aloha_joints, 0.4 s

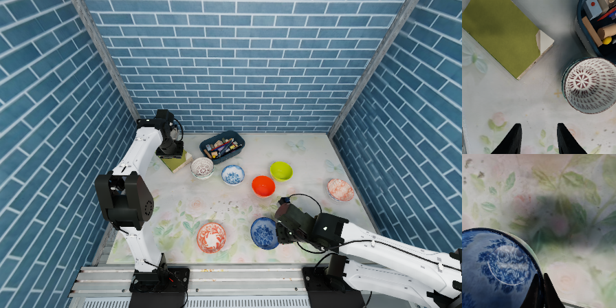R joints 56 60 37 -45 7 47, 145 -129 94, 30 22 -93, 15 -97 -19, 6. L joints 0 112 106 -67 0 0, 439 299 179, 29 0 -96, -1 -100 0, 38. Camera -55 63 796, 63 -1 -77, -1 -100 1
[-0.007, 1.955, 1.853, -1.174, -0.003, -0.002, 0.41, 0.978, 1.054, 0.653, -0.793, 0.124, 0.829, 0.07]

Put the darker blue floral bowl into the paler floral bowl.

[-0.007, 1.955, 1.853, -1.174, -0.003, -0.002, 0.41, 0.816, 1.314, 0.967, -0.829, 0.067, 0.704, 0.00]
